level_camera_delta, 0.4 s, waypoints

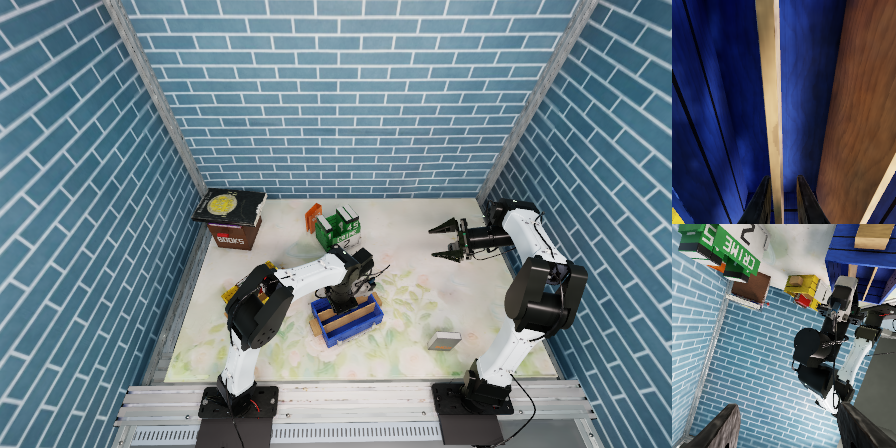R 279 641 474, -93 35 11, 2 34 -94, 63. L 16 844 373, -3 100 -2, 43 -1 -90, 19. Camera 895, 1 76 65, 100 -1 0

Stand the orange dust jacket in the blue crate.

R500500500500500500501 L502448501500500499501
